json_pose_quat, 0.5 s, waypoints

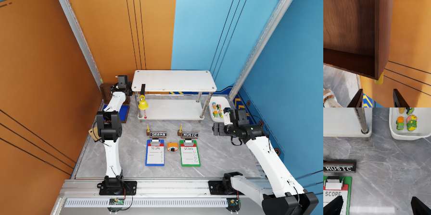R 264 -283 203, 57 -1 -82, 0 -100 1, 92. L 637 307 194, 84 2 -54, 54 -1 84, 41. Camera -143 75 863, 65 -1 -76, -1 -100 1
{"right": {"position": [0.264, -0.283, 0.203], "rotation": [0.003, 0.954, 0.000, 0.301], "gripper": 0.092}, "left": {"position": [0.637, 0.307, 0.194], "rotation": [0.330, 0.623, 0.620, 0.346], "gripper": 0.041}}

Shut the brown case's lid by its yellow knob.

{"right": {"rotation": [0.004, 0.954, 0.000, 0.300], "gripper": 0.093}, "left": {"position": [0.674, 0.303, 0.171], "rotation": [0.338, 0.622, 0.617, 0.345], "gripper": 0.042}}
